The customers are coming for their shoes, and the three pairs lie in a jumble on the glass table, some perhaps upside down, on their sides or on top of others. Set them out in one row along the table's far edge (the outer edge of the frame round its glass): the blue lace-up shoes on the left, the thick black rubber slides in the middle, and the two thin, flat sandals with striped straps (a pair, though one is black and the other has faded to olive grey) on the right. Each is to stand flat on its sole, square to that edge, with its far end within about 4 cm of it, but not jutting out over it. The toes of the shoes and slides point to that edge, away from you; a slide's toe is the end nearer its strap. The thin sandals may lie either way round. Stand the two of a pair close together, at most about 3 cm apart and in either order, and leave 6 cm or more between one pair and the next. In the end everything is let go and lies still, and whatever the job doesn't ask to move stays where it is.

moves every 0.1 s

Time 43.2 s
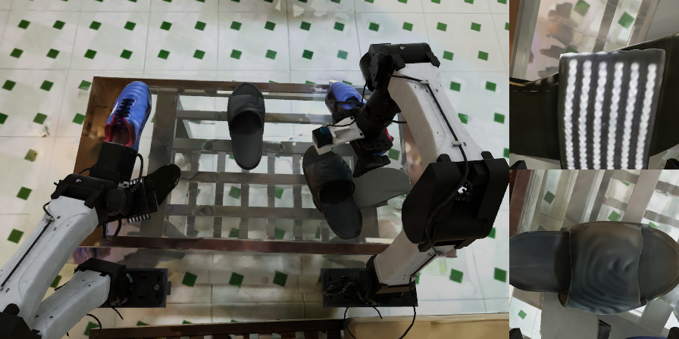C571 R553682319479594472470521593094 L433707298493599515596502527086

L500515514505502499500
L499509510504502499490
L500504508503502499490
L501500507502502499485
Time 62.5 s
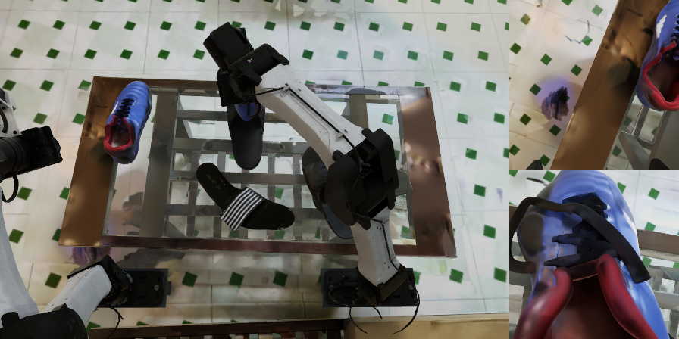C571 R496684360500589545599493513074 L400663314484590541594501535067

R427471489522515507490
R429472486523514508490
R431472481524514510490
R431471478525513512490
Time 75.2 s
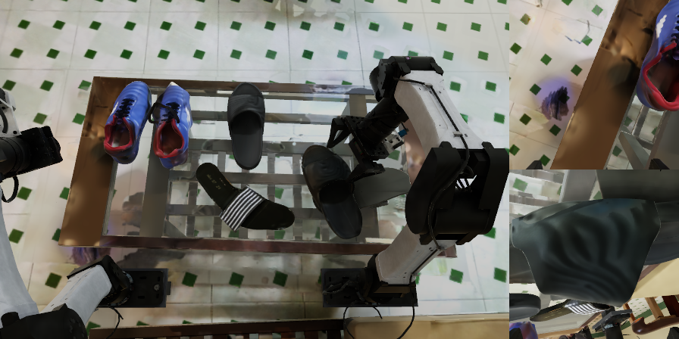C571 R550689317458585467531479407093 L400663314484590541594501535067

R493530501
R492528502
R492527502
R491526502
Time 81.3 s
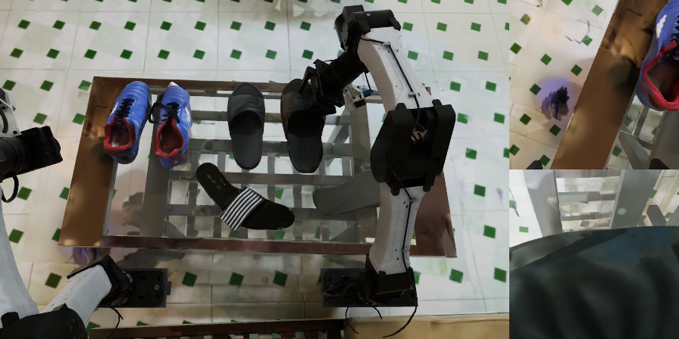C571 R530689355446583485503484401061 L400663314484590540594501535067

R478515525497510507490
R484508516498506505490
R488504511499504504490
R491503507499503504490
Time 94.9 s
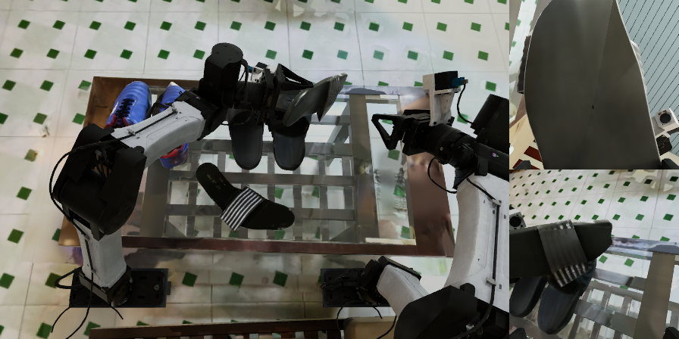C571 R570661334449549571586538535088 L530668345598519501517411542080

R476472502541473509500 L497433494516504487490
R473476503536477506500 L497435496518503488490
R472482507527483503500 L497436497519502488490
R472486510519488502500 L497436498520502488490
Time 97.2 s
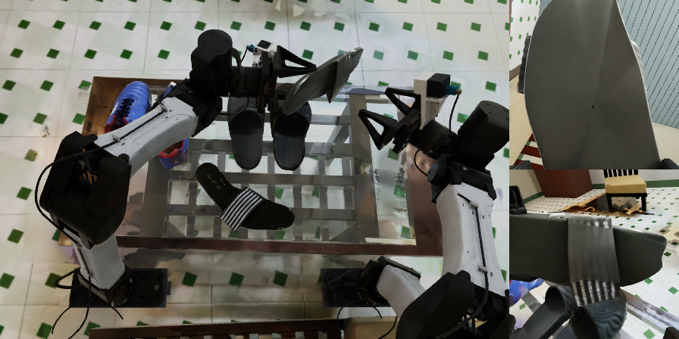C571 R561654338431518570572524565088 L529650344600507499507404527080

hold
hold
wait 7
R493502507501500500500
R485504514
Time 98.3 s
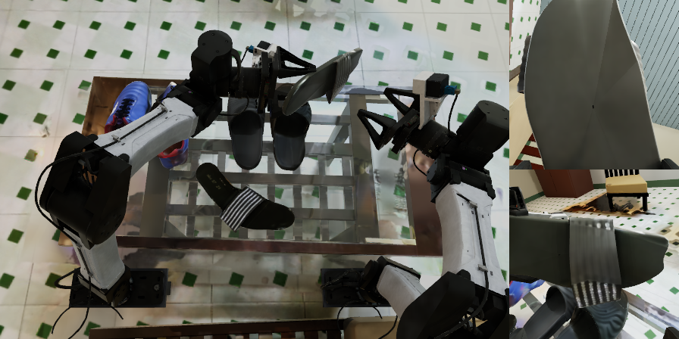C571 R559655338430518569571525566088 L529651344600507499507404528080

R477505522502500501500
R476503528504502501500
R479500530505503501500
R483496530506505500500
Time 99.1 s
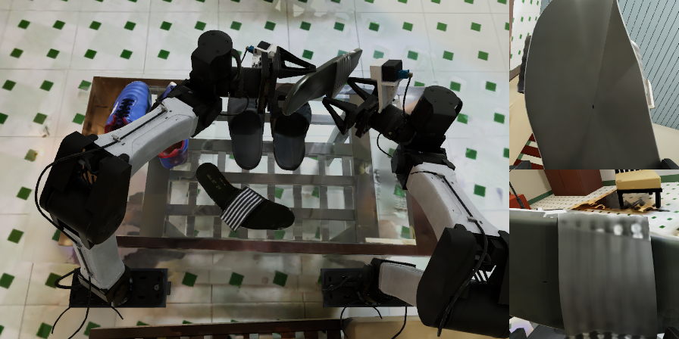C571 R545662349427518566568528568088 L529651344600507499507404528080

R497486517506505499489
R501484514507504499489
R504483512507504499485
R503484511506503500490
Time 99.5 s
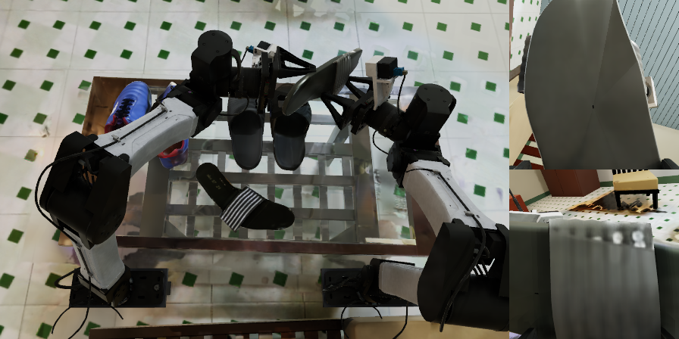C571 R544662351428518567569527567072 L529651344600507499507404528080

R503484510506503500487
R501484508506502500492
R500484506506501500489
R499485504506500499492
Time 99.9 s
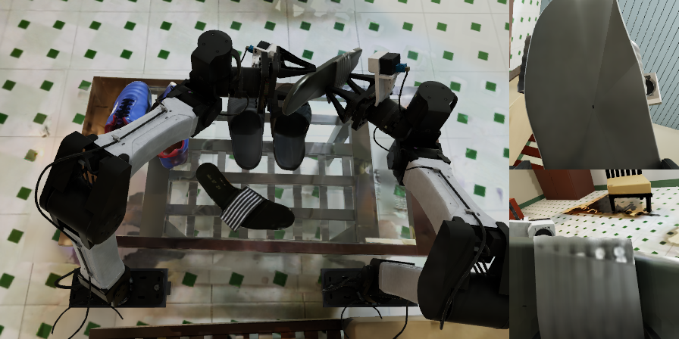C571 R545661353430517569571526565059 L529651344600507500507404528080

R499490501504499500487
R498491501504499500489
R498492500503499500481
R498493500503499500481
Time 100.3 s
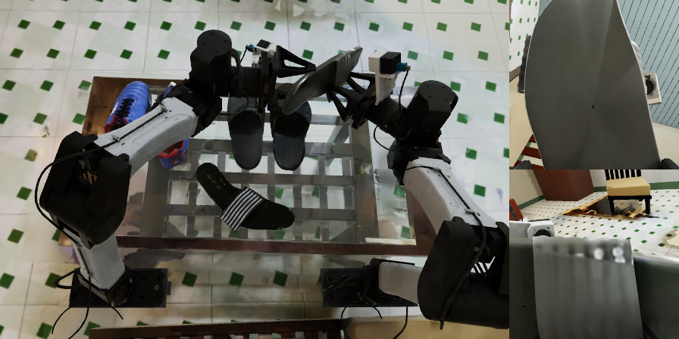C571 R545660353430516570571525566057 L529650344600507500507404527080

R498493500503499500460
R498494500502499500460
R498494500502499500460
R498494500 L500502500
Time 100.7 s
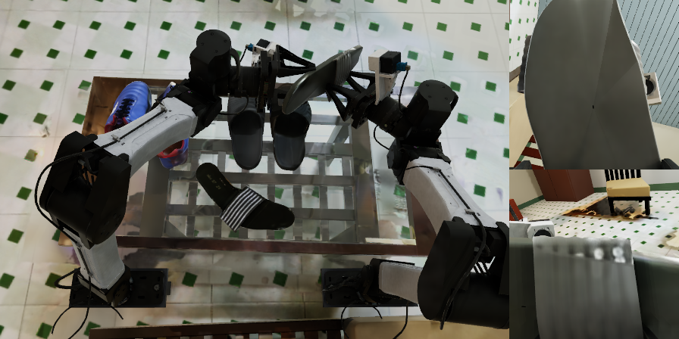C571 R545660353430516570571524566056 L529650344600506500506404526080

R498495500 L500502500
R499496499 L500503500
R499496499 L500503500
R499496499 L500503500
R499496499 L500503500
R499497499 L500503500
R499497499 L500504500
R499497499 L500504500
R499497499 L500504500
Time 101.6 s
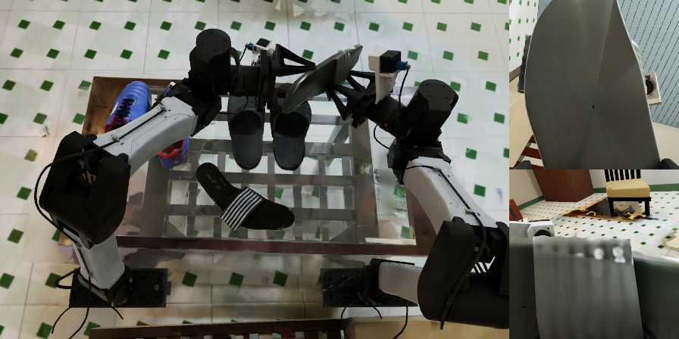C571 R545659354430515570571524566056 L529650344600506500506404526080

R499498499 L500504500
R499498499 L500504500
R499498499 L500503500
R499498499 L500504500
R499498499 L500504500498500501515
R499498499 L500504500499500501515
R499498499 L488503500499500501514
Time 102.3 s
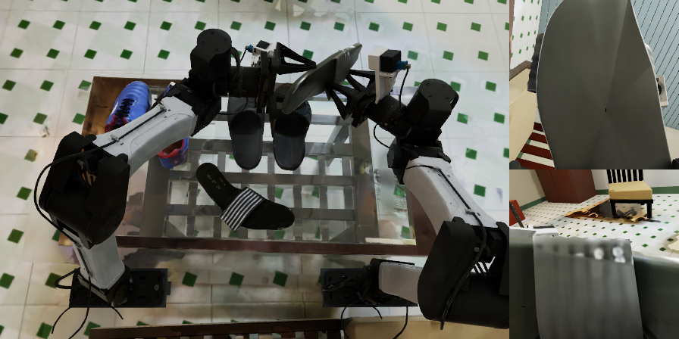C571 R544658353429514569570523567056 L529651344600508499508404529094

L477498501
L461497511506492503500
R505502502 L446496524511484506500
R508502503498504500490 L432496539518475513500
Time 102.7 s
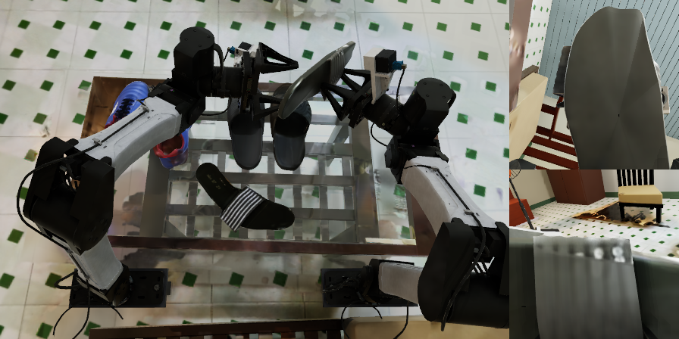C571 R541655352426511566567520572056 L518654347599514506512406532094

R510508504496505500490 L427491544526471519500
R513521509487508502490 L425483534532473526500
R517529515480511503490 L422481527534475531500
R526537524470517507490 L417486517532479536500
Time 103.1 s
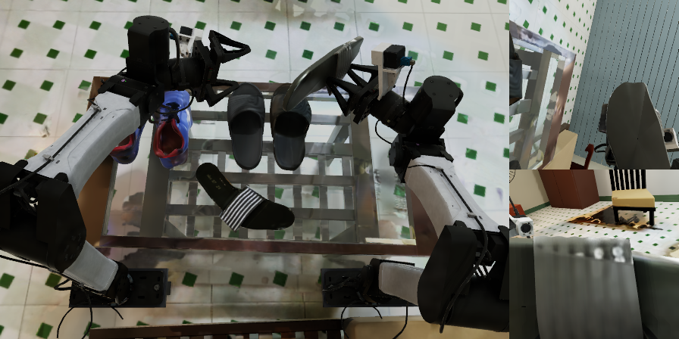C571 R544654354429512569570524567056 L493656358586535537529407521094

R533545531462522509490 L414492512528481540500
R540555531455527511490 L414497500523486543500
R544562527450529512490 L415498492519489545500
R546566519449531513490 L416497481515494546500
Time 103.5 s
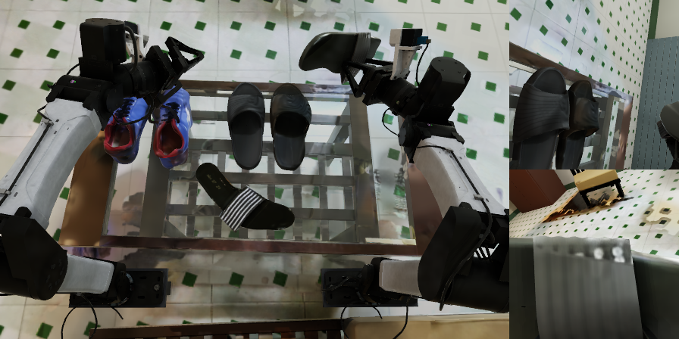C571 R556660365444528578578550538056 L467659356559560554561423517094

R547568512448532513490 L417496475512497546500
R547570502449533512490 L421495466507501545500
R547570495449533512490 L424494461504503545500
R546568486450534510490 L430493455500506543500
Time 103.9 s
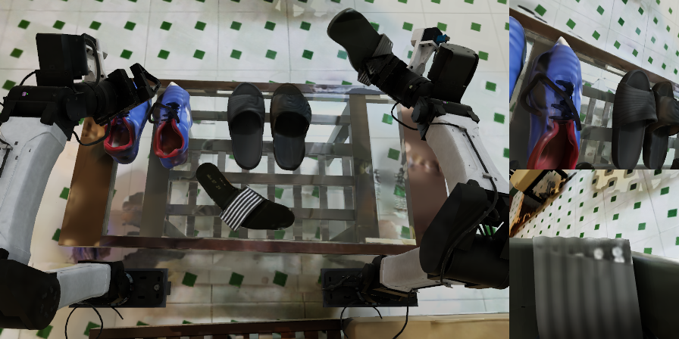C571 R570672369462553576574567490056 L443663344530580553587455520094

R546566479450535509490 L433491451498508542500
R544563470450535508490 L443489454496509537500
R544561463450535507490 L451488459496510532500
R543557453450536505490 L464487471498509525500
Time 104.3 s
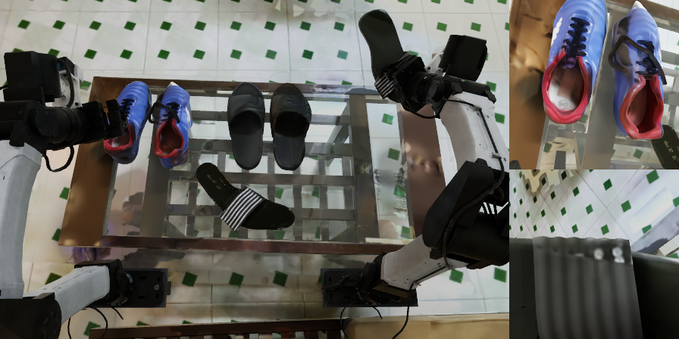C571 R584682367479576562555561443056 L426664327506591541598486516094

R541554445449536504490 L472485481500508520500
R538548436449536502490 L482484495505506514500
R537543431449535500490 L487482505508504509500
R532541428451532499490 L491481512511502506500
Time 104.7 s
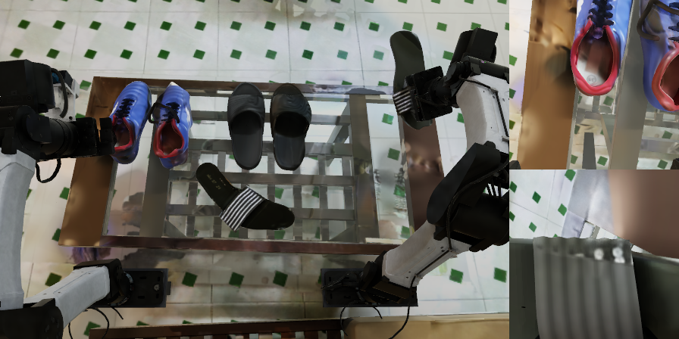C571 R597689358493593536527537411056 L422665320499594533599498510094

R527539428453529498490 L493481515512502505500
R517541436461521498490 L493481517512501504500
R509541445468513499490 L494480517513501504500
R502532457476507499490 L494482517512500503500
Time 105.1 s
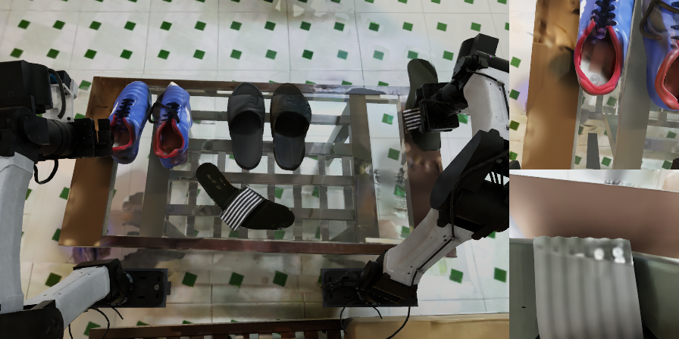C571 R603695348499599515506515401056 L421664320497594535600499509094

R499526463480503500490 L496484517511500503500
R497523465481501501490 L497489515508500502500
R496523466482499501490 L498494511505500501500
R496523466482499501490 L500498506
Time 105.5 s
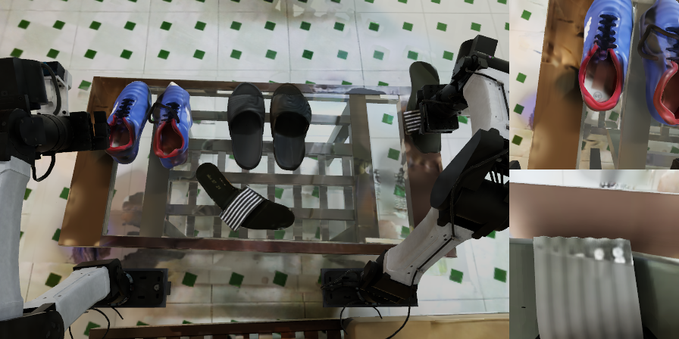C571 R604696348500599513504513401056 L420660323496590543600501509094

R496523467482499501490 L500500503
R496520470484499501490
R496512476488499501490
R497504484492499501490
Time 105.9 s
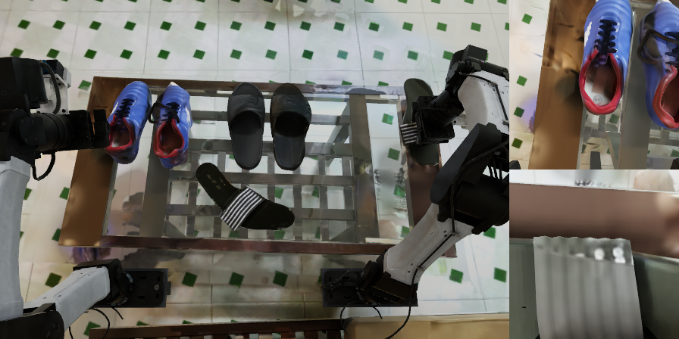C571 R603702341499600501503501400056 L420660324495590544600501509094

R498499492496499501490 L501502499
R498498496 L501502499
hold
R500498502 L501502499
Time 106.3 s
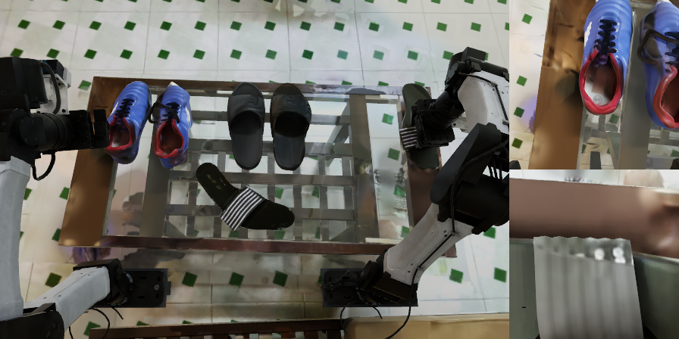C571 R602702339499600498504498400056 L420660324495590544600501509094

R500499503 L501502499
R500499503
R500499503
R500499503
R500499503
R500499503
R500499503
R500499502
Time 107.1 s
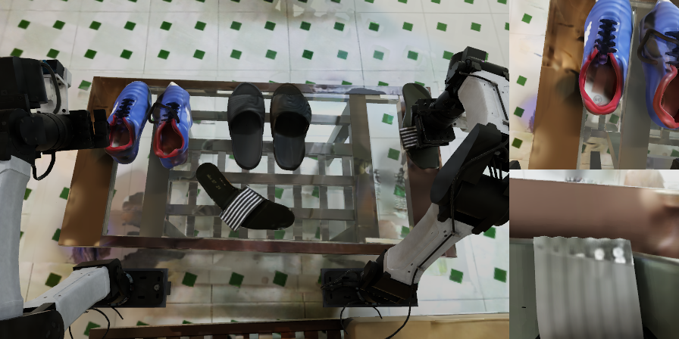C571 R603702339499600498504498400056 L420660324495590544600501509094

hold
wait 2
R500508501500501500490
R500517501499503500490
R500522501499503499490
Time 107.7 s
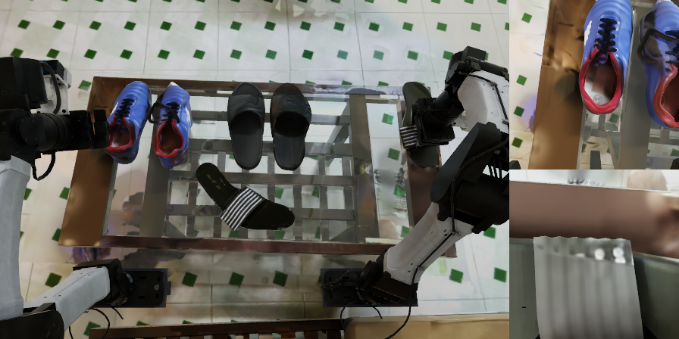C571 R603703341499600499504499400056 L420660324495590543600501509094

R499524498498503500490
R499523495498503500490
R500520496498503500490
R500515496
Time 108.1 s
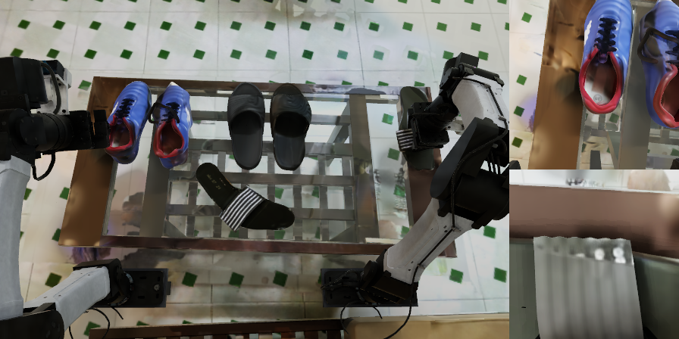C571 R603708341499600498503499400056 L420660324496590543600501509094

R499511496
R499508495
R499506494
R499506493
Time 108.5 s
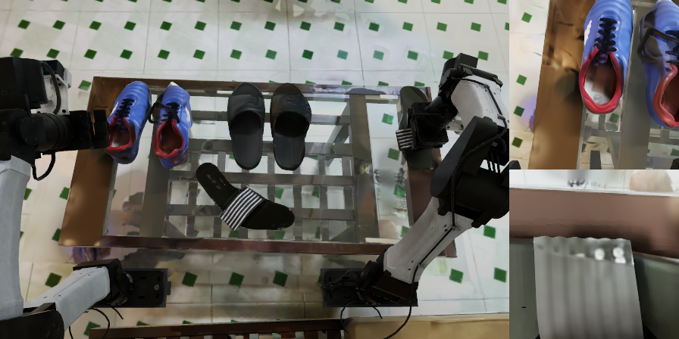C571 R603709341499600499503499400055 L420660324496590543600501509094

R498506493
R498506494498501500515
R499504496499501499515
R501501498499500499514
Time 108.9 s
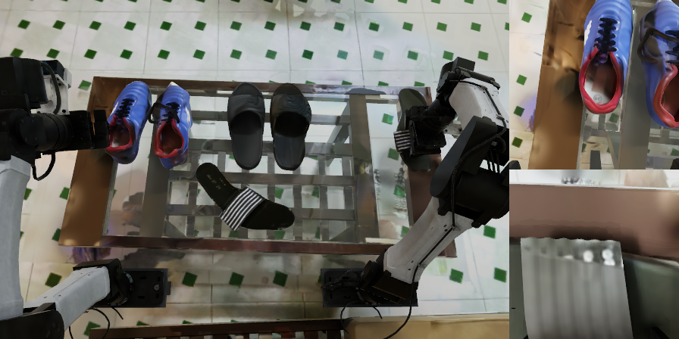C571 R603711340498600497501497400069 L420660324496590543600501509094

hold
R502499500
hold
hold
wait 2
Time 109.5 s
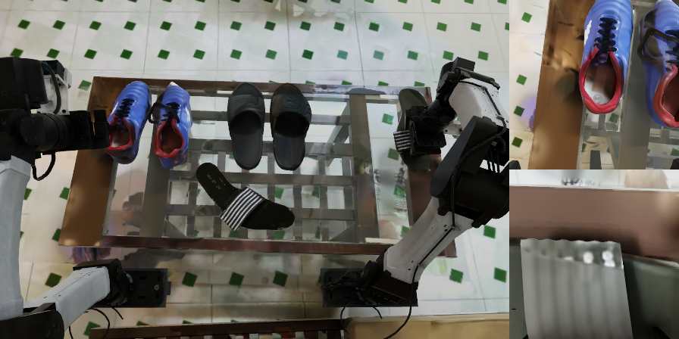C571 R603711340499600497501497400069 L420660324496590543600501509094

hold
hold
hold
hold
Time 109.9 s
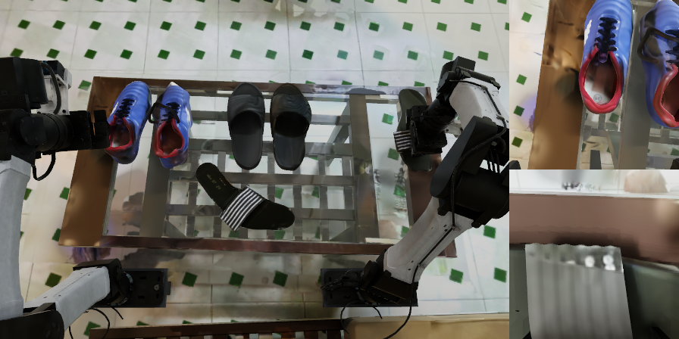C571 R604711340500600497501497400069 L420660324496590543600501509094

R498500499
R498500499
R498490499
R498480500
R494469501500496501517
R489463501501492501517
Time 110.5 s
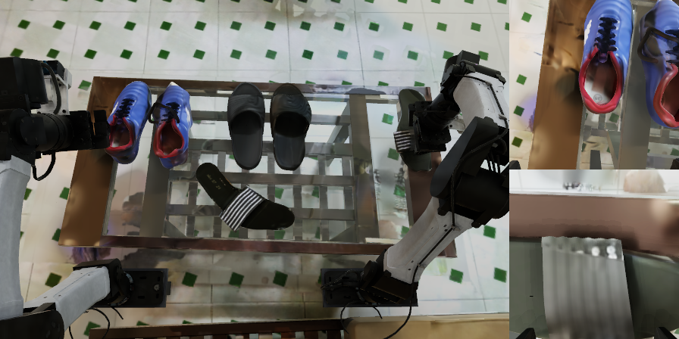C571 R604706341500600496502496400081 L420660324496590543600501509094

R472469503500478501509
R456474505501465501500
R446479507501455501500
R445482506502451502500
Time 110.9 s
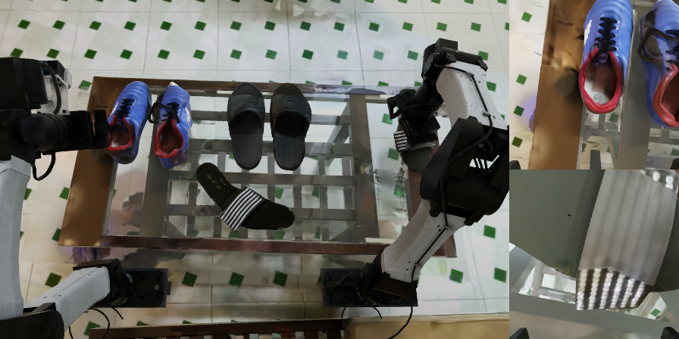C571 R591702343500600494534495406085 L420660324496590543600501509094

R447483504503449502500
R448483503503449502500
R447483500504448502500
R446484498503448502500
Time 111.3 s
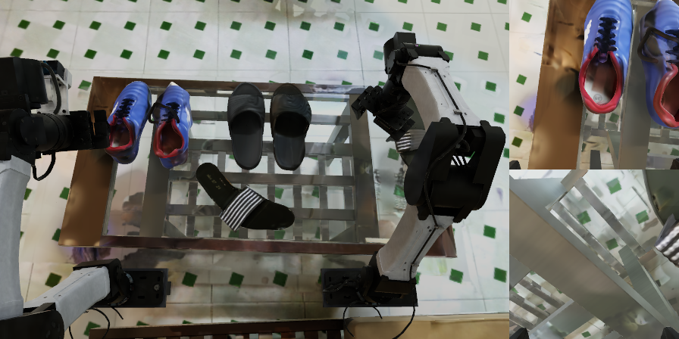C571 R574700345501600495576496435085 L420660324496590543600501509094

R447485494503448502500
R448487491502448502500
R449488488502448502500
R450488485502448502500
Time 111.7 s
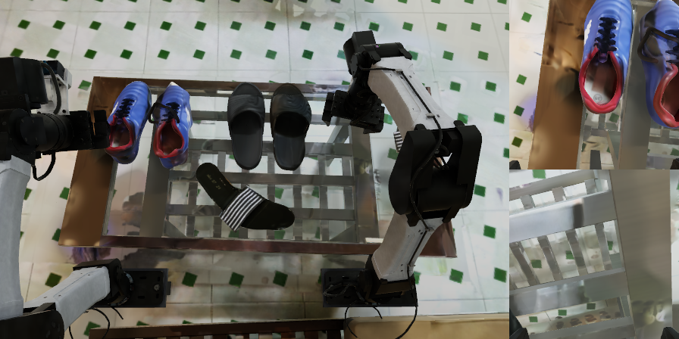C571 R557698344502600496598497481085 L420660324496590543600501509094

R451488482501448502500
R452488480501448502500
R453488478501447502500
R453488476501447503500
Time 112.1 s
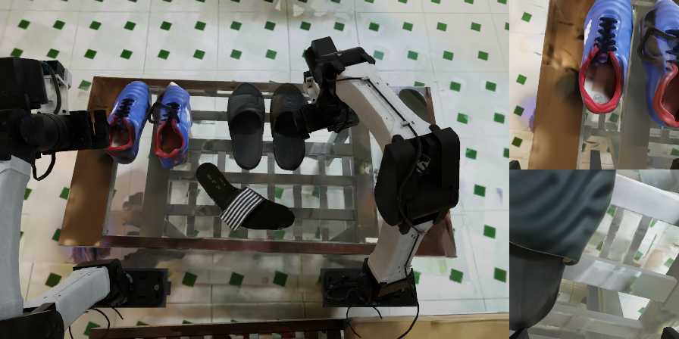C571 R541697340503600497594498533085 L420660324496590543600501509094

R455488473501447503500
R456489471501448503500
R458489469501448503500
R459489467501448503500
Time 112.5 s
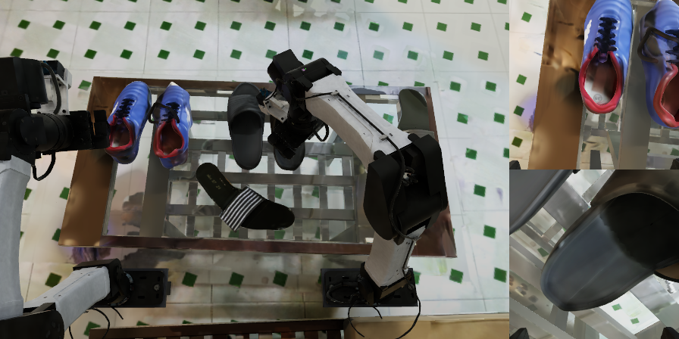C571 R526696332503600498565499576085 L420660324496590543600501509094

R461489466501448503500
R462489464500448503500
R464489462500448503500
R466490460500447502500
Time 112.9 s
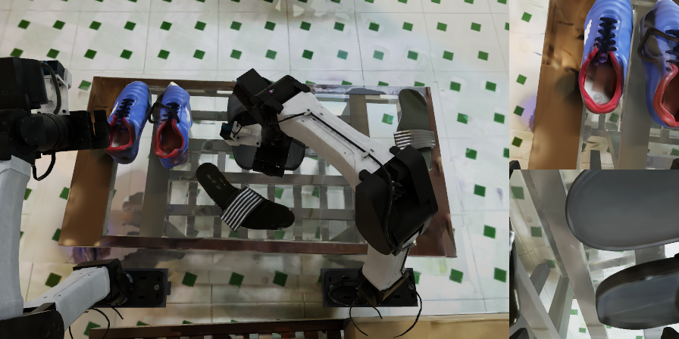C571 R513694323503600500519500598085 L420660324496590543600501509094

R468490458500447502500
R470489457500447502500
R473490456500448503500
R476490455499448502500
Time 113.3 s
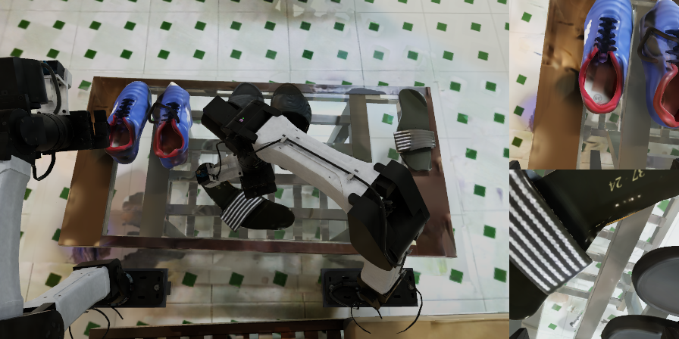C571 R502693311503600501467500594085 L420660324496590543600501509094

R480490458499452502500
R483491461499456502500
R489491469499466503500
R494491475499473503500
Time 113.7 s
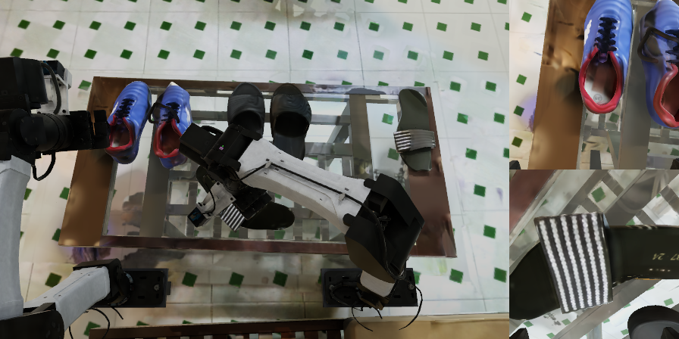C571 R495692301502600501432500573085 L420660324496590543600501509094

R499492483499483502500
R501493488499490502500
R502494491499495502500
R502494492499497502500
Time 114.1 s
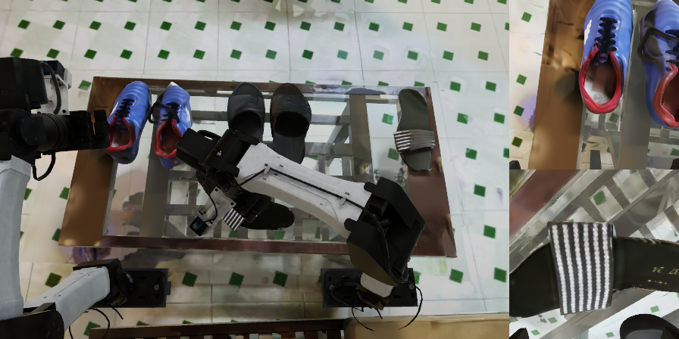C571 R494692299502600502426500567085 L420660324496590543600501509094

R503494492499497502500
R503494492499497502500
R502495493499498502500
R500497494
